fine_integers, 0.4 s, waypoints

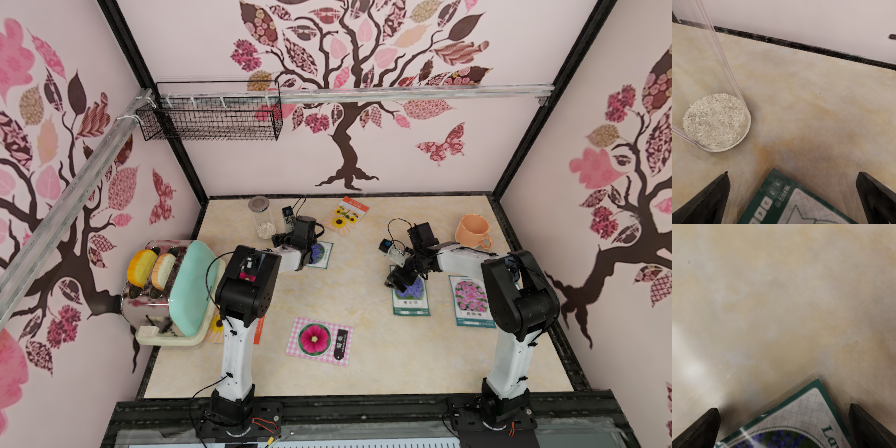R 393 -125 15, 28 41 -87, 82 -57 0, 93. L 543 215 40, 79 30 -54, 35 -94 0, 93. Camera -119 67 888, 64 -1 -77, -2 -100 -1
39266,-12483,1473,-24993,-13118,-6616,9298,54252,21488,3995,-25695,-4731,-14146,9346

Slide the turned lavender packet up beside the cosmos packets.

33483,-18606,399,-24129,-14494,-5512,9380,54247,21465,3994,-25699,-4734,-14150,9380
